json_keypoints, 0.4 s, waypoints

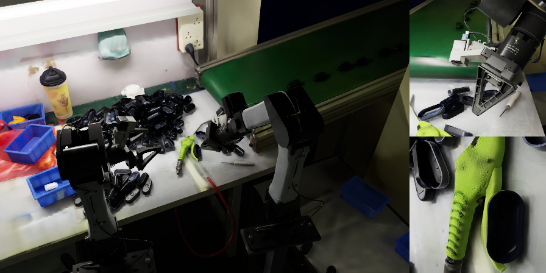R 336 -91 67, 42 57 -70, -10 -74 -66, 0. L 285 79 171, 27 -96 0, -96 -27 1, 88. Camera -576 127 935, 73 -18 -66, -24 -97 0
{"right": {"points": [285.0, -160.0, 150.9, 336.7, -83.9, 73.2, 334.8, -98.8, 60.0]}, "left": {"points": [253.2, 194.4, 171.4, 233.6, 64.4, 171.2, 337.3, 93.3, 170.6]}}

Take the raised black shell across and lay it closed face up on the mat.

{"right": {"points": [278.5, -176.2, 163.0, 334.5, -101.9, 86.6, 331.9, -116.4, 73.1]}, "left": {"points": [253.0, 194.6, 171.6, 233.5, 64.5, 171.4, 337.2, 93.5, 170.8]}}
